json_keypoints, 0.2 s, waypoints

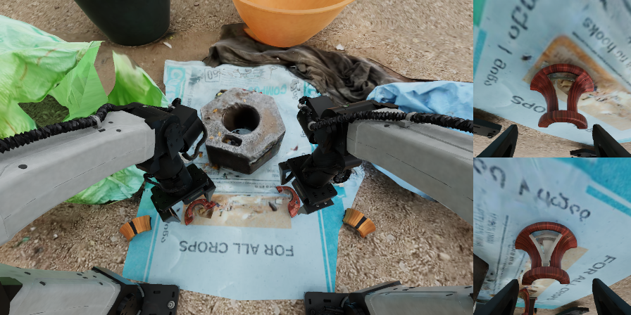R 226 -115 69, -15 24 -96, -91 -42 3, 75. L 190 115 70, -24 -16 -96, 62 -78 -3, 75. Camera 53 -2 571, 47 4 -88, 4 -100 -2
{"right": {"points": [243.3, -143.3, 184.1, 268.5, -94.8, 67.3, 182.8, -134.7, 70.5]}, "left": {"points": [219.1, 134.3, 184.7, 219.6, 78.5, 68.5, 160.9, 152.5, 71.1]}}

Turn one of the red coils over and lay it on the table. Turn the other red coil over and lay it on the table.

{"right": {"points": [244.4, -140.2, 175.5, 270.2, -91.0, 59.2, 185.1, -130.7, 61.5]}, "left": {"points": [218.2, 131.5, 176.8, 219.9, 74.7, 61.1, 161.1, 148.3, 62.5]}}
